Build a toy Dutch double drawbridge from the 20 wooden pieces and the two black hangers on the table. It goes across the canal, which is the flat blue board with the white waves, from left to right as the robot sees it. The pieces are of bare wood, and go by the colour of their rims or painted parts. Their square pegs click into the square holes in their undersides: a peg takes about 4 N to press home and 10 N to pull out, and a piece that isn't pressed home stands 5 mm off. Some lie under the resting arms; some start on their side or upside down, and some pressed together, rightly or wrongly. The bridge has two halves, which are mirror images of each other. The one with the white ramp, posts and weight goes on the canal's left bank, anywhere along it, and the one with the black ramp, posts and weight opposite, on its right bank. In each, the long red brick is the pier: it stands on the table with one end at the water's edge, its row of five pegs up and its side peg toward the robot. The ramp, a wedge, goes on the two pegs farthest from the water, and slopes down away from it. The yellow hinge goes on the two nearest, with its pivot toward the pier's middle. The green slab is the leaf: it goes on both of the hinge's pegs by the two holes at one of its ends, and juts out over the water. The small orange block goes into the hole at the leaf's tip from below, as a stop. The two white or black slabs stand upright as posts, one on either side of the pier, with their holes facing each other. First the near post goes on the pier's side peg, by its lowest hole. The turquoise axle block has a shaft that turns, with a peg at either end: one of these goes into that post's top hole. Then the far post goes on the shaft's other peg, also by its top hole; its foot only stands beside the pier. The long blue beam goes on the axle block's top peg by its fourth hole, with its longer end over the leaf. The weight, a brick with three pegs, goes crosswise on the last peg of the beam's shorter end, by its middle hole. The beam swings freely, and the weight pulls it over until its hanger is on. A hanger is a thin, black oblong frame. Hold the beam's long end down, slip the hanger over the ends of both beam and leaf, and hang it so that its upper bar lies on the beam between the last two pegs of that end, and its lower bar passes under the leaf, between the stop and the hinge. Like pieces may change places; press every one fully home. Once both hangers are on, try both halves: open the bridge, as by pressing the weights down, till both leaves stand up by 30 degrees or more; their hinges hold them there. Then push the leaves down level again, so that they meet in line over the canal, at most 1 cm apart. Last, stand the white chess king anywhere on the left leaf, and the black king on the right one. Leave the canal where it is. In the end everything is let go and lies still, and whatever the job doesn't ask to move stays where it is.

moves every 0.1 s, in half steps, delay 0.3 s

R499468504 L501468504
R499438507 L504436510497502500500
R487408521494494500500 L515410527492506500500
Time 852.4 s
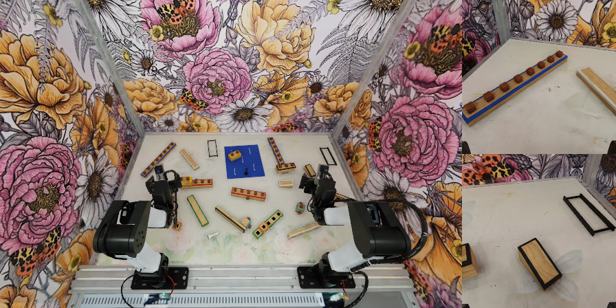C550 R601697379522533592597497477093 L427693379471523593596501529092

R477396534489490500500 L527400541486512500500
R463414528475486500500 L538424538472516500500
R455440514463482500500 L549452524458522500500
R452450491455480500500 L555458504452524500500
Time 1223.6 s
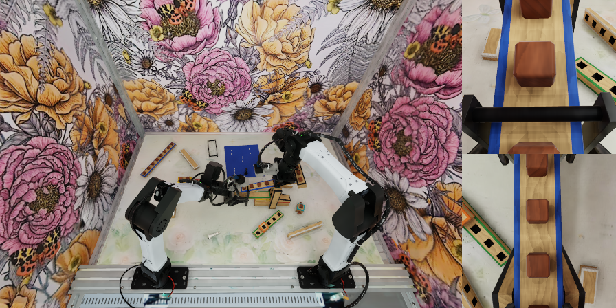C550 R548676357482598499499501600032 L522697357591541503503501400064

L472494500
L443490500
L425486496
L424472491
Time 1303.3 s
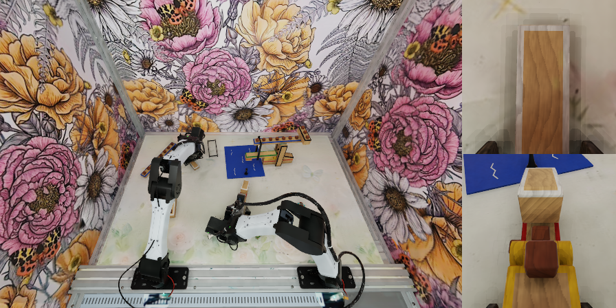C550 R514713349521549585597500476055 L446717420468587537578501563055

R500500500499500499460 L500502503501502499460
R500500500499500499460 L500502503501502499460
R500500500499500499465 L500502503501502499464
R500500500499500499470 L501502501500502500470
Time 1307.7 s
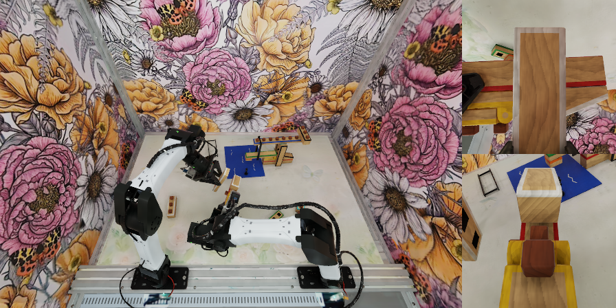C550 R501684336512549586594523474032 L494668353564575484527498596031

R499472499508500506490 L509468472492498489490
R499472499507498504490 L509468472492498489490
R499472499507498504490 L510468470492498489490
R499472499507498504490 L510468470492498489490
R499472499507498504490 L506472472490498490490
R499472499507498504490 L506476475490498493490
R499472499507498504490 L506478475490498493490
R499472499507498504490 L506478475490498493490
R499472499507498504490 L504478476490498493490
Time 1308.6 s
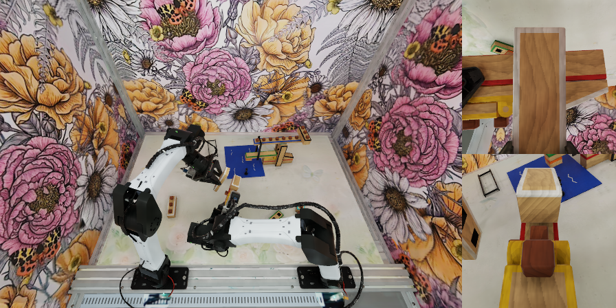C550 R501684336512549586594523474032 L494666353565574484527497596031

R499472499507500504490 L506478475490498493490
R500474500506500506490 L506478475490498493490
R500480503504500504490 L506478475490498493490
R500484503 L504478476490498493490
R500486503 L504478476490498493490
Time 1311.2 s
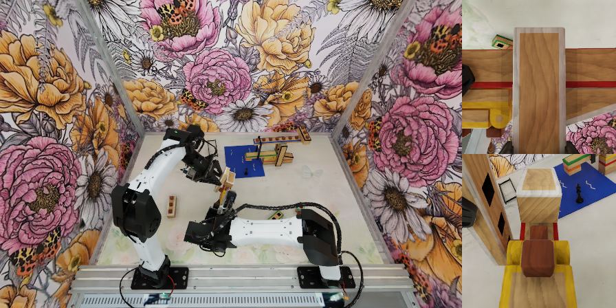C550 R495680338505543590593530480032 L494665352566573484526498597031

R504506513
R506506511
R506506511
R504506510
R504506510
R504506510
R506506511
R506506511
R504506510
R503506508
R501506507
R501506507
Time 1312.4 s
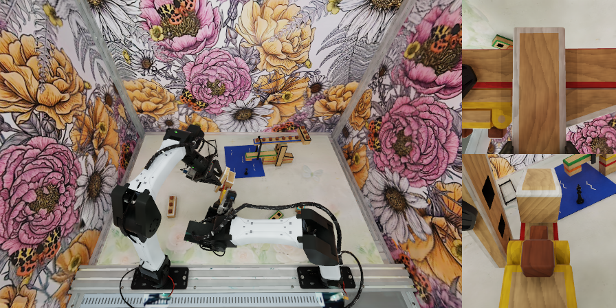C550 R496680338506543590593530480032 L494665352566573484526498597031

R503506506
R503506506
R503506506
R504506507
R501506507
R503506506
R501504507
R501504504
R501506507
R501508507
R503510508
R504514510
R503512508
R501508507
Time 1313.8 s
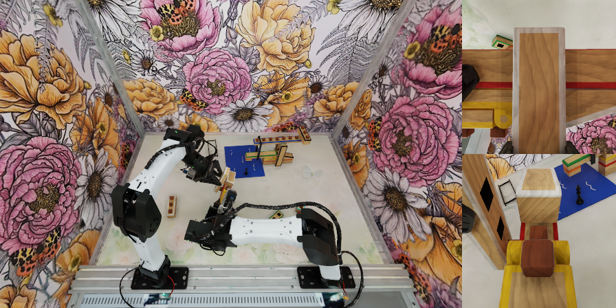C550 R496681339506543590593530480032 L494665352566573484526498597031

R500504506
R500504506
R500504506
R501504504
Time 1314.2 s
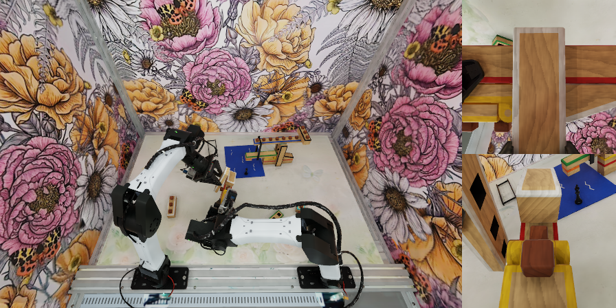C550 R496682339506543590593530480032 L494665352566573484526498597031

R501504504
R501504504
R501504504
R500504506
R501504504
R501504504
R501504501
R501504501
R501504501
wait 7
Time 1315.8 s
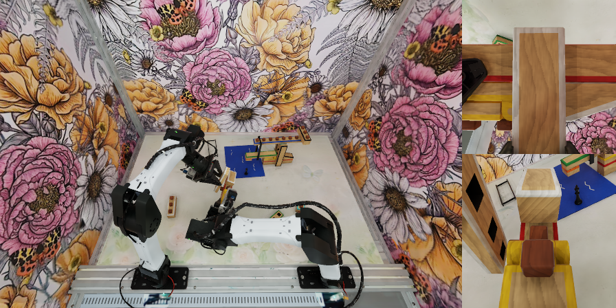C550 R497682340506543590593529479032 L494665352566573483526499597031

R497502500
R494500500500498500490
R493500501
R490498501501498501490
R490498501
R490498501501498504490
R490498501
R493500501
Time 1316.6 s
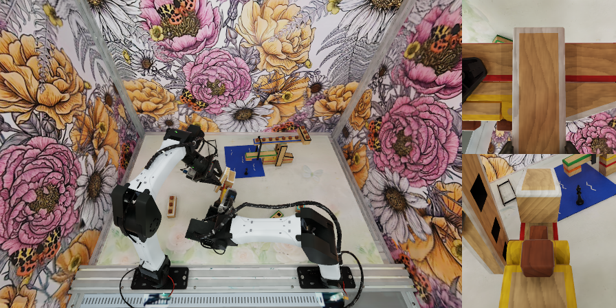C550 R496682340506543590593530480032 L494665352566573483526499597031

R494498500
R494498500
R494498500
R494498500
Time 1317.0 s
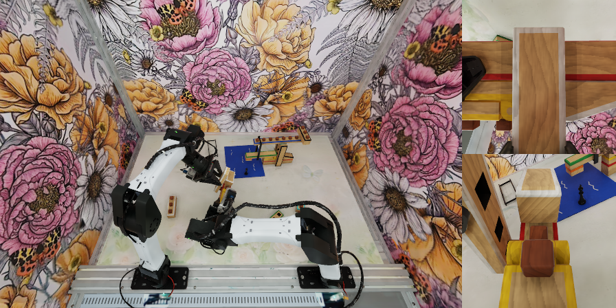C550 R495682340505542590593530481032 L494665352566573483526499597031

R494498500
R494498500
R494498500
R494498500
R494498500
R496498501
R497498500
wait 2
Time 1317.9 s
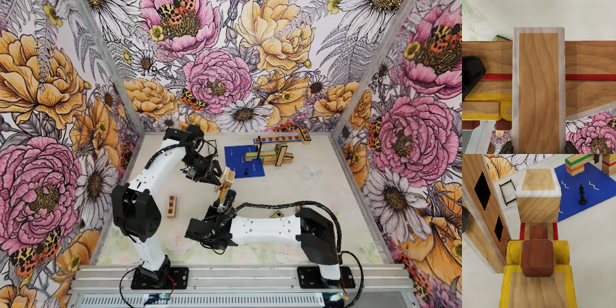C550 R495682340505542590593531481032 L494665352566573484525499597031

R499500501
R500502503501500499490
R500502503
R500502503
R499502504503500500490
R499502504
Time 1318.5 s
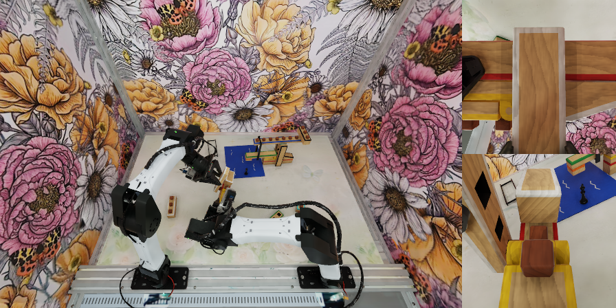C550 R495682340504542591593531481032 L494665352566573484525499597031

R503504503
R506504503
R507504501
R507504501
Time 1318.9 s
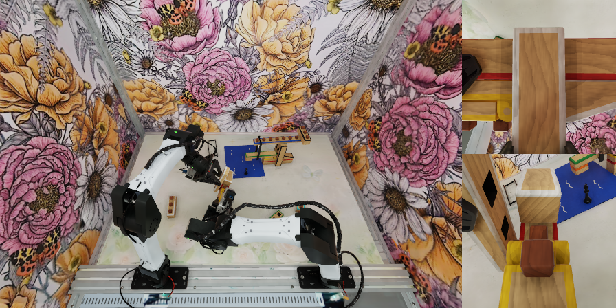C550 R494682340503542591593533482032 L494665352566573484525498597031

R507504501
R507504501
R507504501
R507504501
R507504501
R506504500
R506504500
R504504501
R504504501
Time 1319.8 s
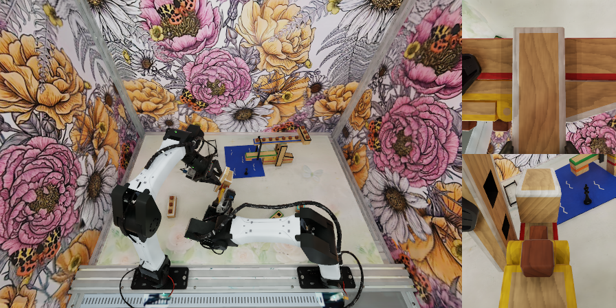C550 R494682341503541591593533482032 L494665352566573484525498597031

R503504500
R503502500
R503502500
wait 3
R497500500
R493496501 L500500500
R477488500500500506490 L510494496499502493490
R462478498500500514490 L520490492497504489490
R452470497503498523490 L530486487494506483490
R443464494504496533490 L540482483493508479490
R439460493504496533490 L544480482493510476490
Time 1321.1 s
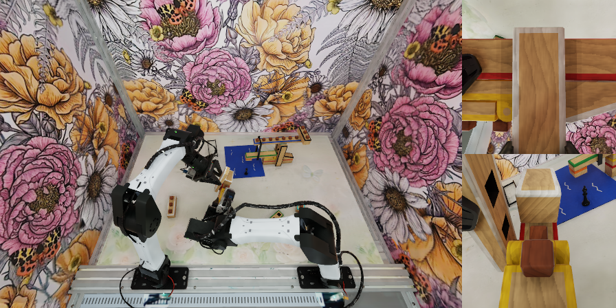C550 R494682341505541591594530481032 L494665352567573484526498597031

R436454496504496530490 L548478480492510472490
R439454496507492535490 L548478480490510473490
R442454496510486541490 L548478480490510473490
R441456494511490548490 L547478479490508473490
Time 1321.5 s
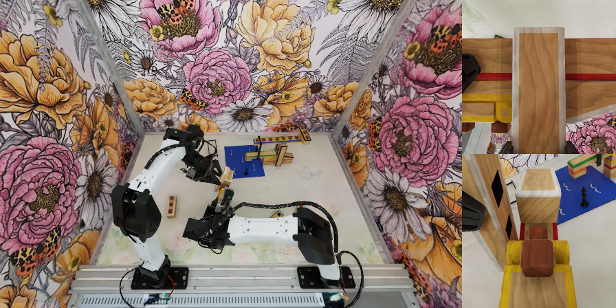C550 R494681341506542591594528481032 L494665352567573484526497597031

R438454491508496551490 L545474478490508473490
R436452487503500542490 L545474475489508475490
R436452487501504538490 L545474475489508475490
R438454489503498534490 L542474475489508475490
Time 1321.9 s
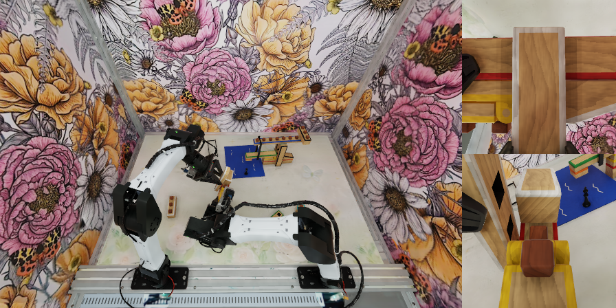C550 R494682342505541591593531481032 L495666353567573484527496596031

R443456489507492533490 L541476476489508477490
R459466490506490525490 L531482480492506483490
R468474490504492518490 L523486483493504487490
R475478491500492514490 L518488484493502490490
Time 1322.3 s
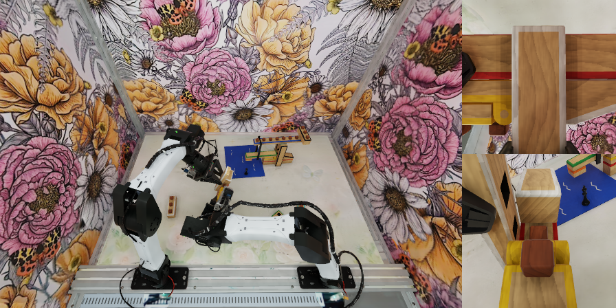C550 R493681342507542591592532478032 L495665353567572484527496596031

R477482491501494513490 L514490486494502491490
R483486491500494508490 L510490487494500494490
R487488493500494506490 L506492489494500497490
R493492493499494504490 L503494492496500499490
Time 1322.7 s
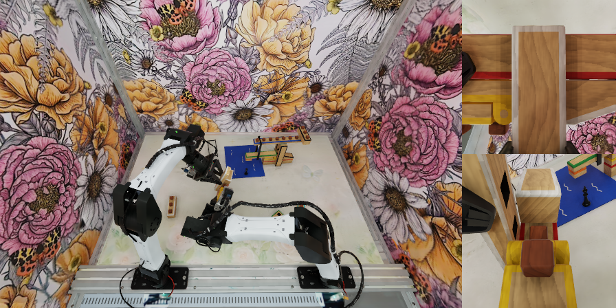C550 R493681342507541591592532479032 L495666353567572484527496596031

R499494493497494500490 L499496493496498501490
R501498493497496497490 L496498493
R503500492496496496490 L493498493497496503490
R501500490496496496490 L493498493
R501498490497496497490 L493498493
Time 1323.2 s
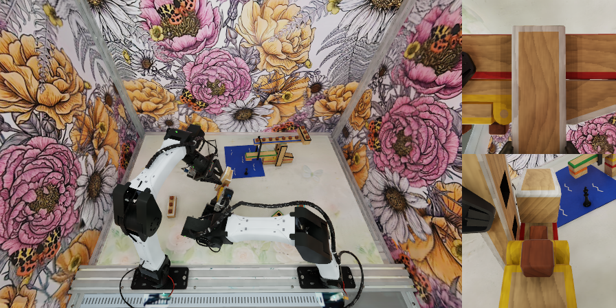C550 R493682342506540591592532479032 L495666353567572484527496596031

R499498490497496497490 L493498493
R499498490497496497490 L493498493
R500498489497496497490 L494498494
R500498489497496497490 L494498494
R500498489497496497490 L494498494
R500498492497496497490 L494498494
R500498492497496497490 L494498494
R501498493 L494498494
R501498493 L494498494
R501498493 L494498494
R503500492497496497490 L497498494
R503500492497496497490 L499500496
R503500494497496497490 L499500496
R503502494 L499502496
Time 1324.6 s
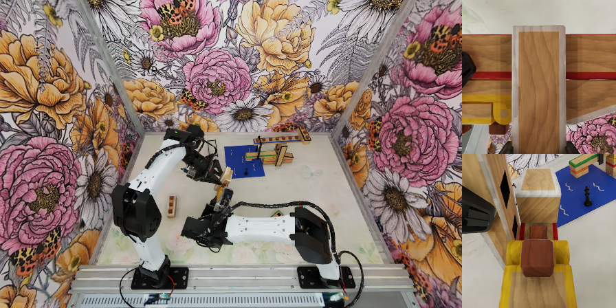C550 R492681342506540591592533480032 L495665353567573485526496596031

R503502494 L499502496
R503502494 L499502496
R503502494 L497502497
R503502494 L499500496
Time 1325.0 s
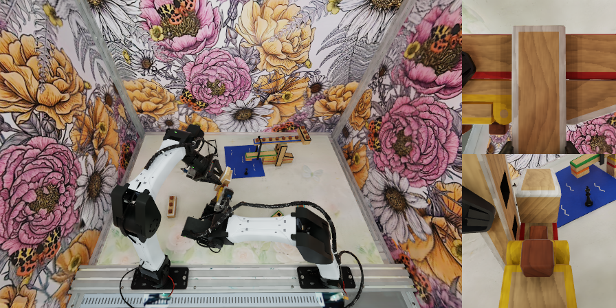C550 R492681342505540591592533480032 L495665353567573485526496597031

R503500494 L499500496
R503500494 L499500496
R503502494 L499500496
R503502494 L499502496
R503502494 L499500496
R504502496496498496525 L499500496
R504500496496498496525 L499500496
R504502496497498497522
R500500494 L503498511508504497490
R497500494 L506498520516506496490
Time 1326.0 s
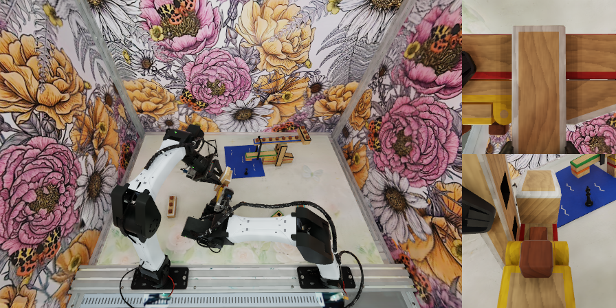C550 R493681342506540591593531481055 L494666351566573482524502597031

R494496497497500506500 L507496521516506496490
R492488477496500507500 L507496518516506496490
R487482459496500507500 L506496520516506496490
R483474443496500510500 L506496520516506496490
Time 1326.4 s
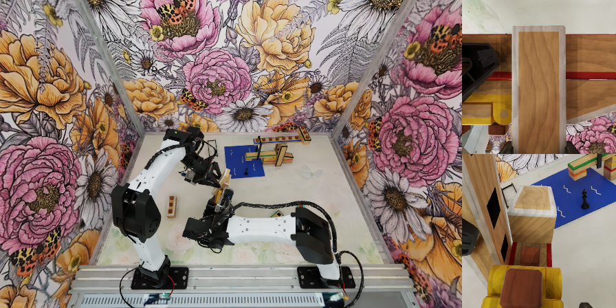C550 R494682342506540592594529481055 L494666350565573480523505597031

R482474439497502511500 L506496520516506496490
R490486448497502506500 L506496520516506496490
R497502466497504503500 L507496521516506496490
R500512475 L506496520514504497490
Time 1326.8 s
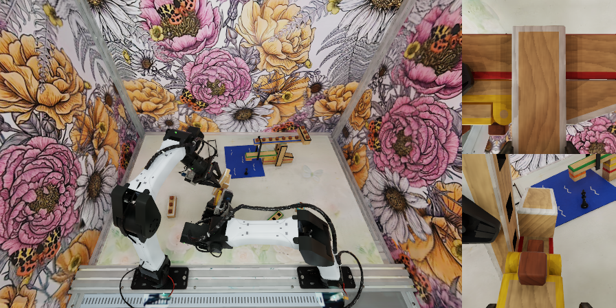C550 R492677335504540592593531482055 L494666350565573480523505597031

R496512476 L507496518513504496490
R492508475 L506496517511502497490
R490506473 L506496517511502497490
R492508475 L506496517511502497490
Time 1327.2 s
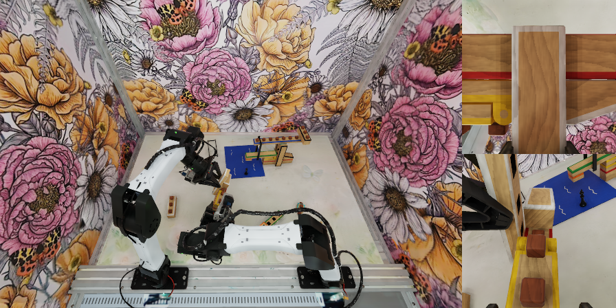C550 R493674331505539592593531481055 L494666350565573481524504597031

R493510476497502503500 L506496517510502496490
R493510476 L504496516510502496490
R493514482 L504496516510502496490
R492514486 L506496514510502496490
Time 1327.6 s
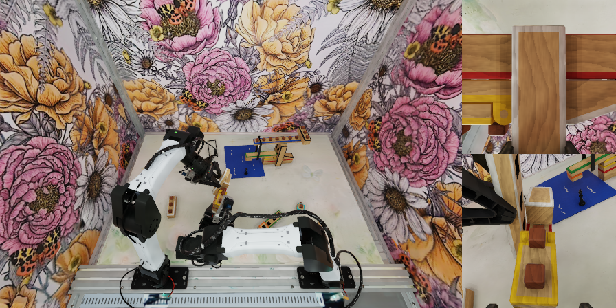C550 R493672328505539592593532481055 L494666350566573481524503597031

R493518490 L506496514510502496490
R492518491 L506496514508502497490
R489518491 L506496514508502497490
R489518491 L506496514508502497490
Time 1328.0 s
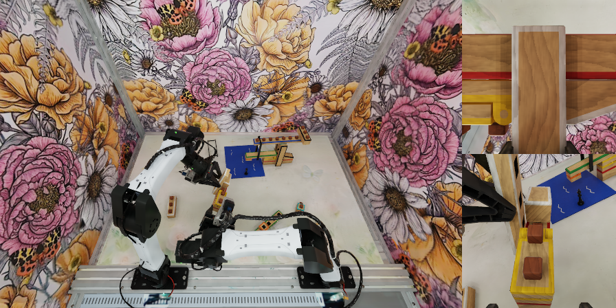C550 R493672327505539592593533481055 L494666350566573481524503597031

R489518491 L506496514508502497490
R489518491 L506496514508502497490
R489518491 L506496514508502497490
R492516491 L506496514508502497490
R496512493 L504498513507502499490
R499506496 L503502508
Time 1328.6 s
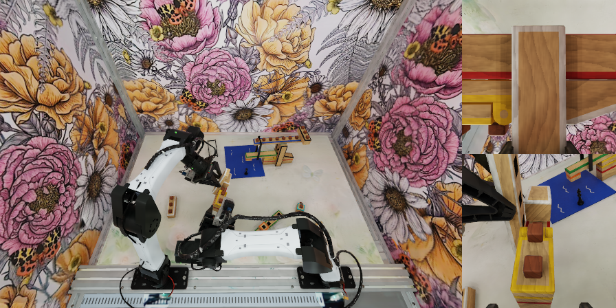C550 R492673327505539592592533481055 L494666351566573482525502597031

R500504497 L500502506
R500504497 L500504506
R500504497 L501504504
R500504497 L501504504
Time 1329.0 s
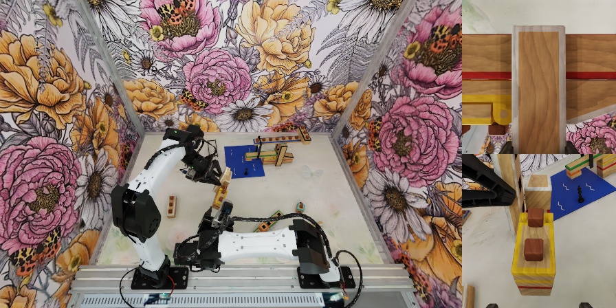C550 R492673326505539592592533481055 L494665352566573484525499597031

R500504497 L501504504
R500504497 L500504506
R500504497 L500504506
R500504497 L501504504
L501504504
L501504504
L501504504
L500504506
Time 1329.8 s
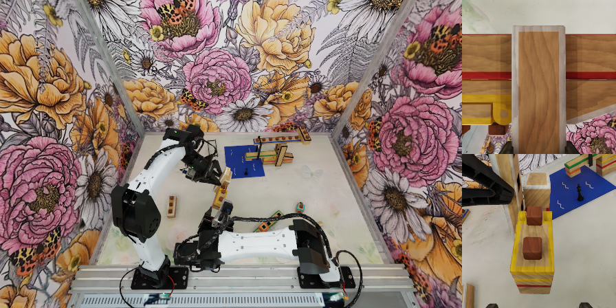C550 R492674326505540591592533480055 L494665352566573484525499597031

L501504504
L501504504
L482510516508502503490
L465514527517504506490
L432524542530510513490
L404532556540514517490
R520502520494504494500 L378538559545520526490
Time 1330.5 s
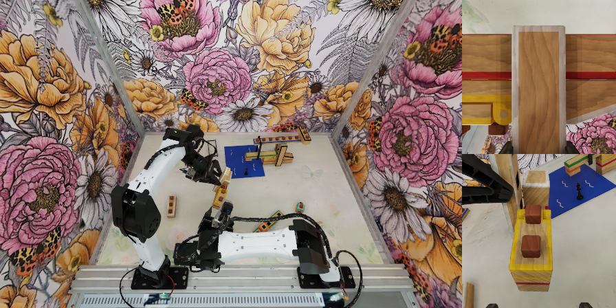C550 R492674326505540591592533480055 L493665353566574485526496596031

R538506538489508489500 L365542555548526531490
R576514565477514483500 L357544546547530535490
R611516589468518476500 L353544539545534540490
R637512595459520479500 L350544525538538544490
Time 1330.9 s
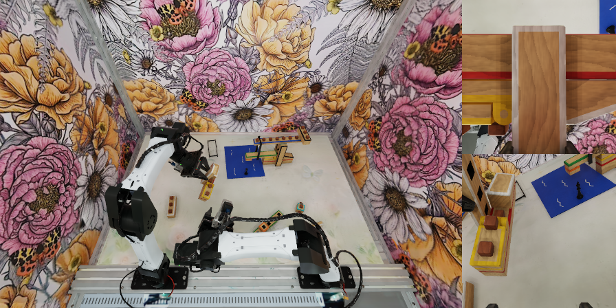C550 R492675326506542591593532479055 L476669362558581498531480593031

R640508587455518483500 L347542517534540545490
R643516567451512487500 L349538504527542547490
R643528553448506490500 L350536497522542548490
R646536536443502494500 L367534488515540544490
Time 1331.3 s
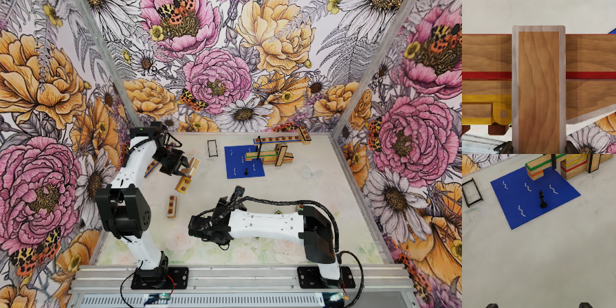C550 R513678342525555580591514462055 L453673368543590510547469583031

R643536524443500500500 L381530486511538540490
R640540507445496510500 L422522487507528530490
R637544496445492515500 L458516491503520520490
R632552476448486524500 L480512494501514513490
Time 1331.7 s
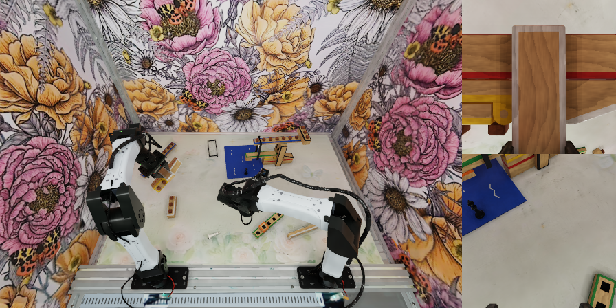C550 R539683350536572559588496452055 L432677367527595513564472571031

R623554468452482531500 L490508496500508508490
R602560458463476537500 L492508497500506508490
R581560456470474541500 L493508496499504507490
R545564472483472537500 L493508496500504506490
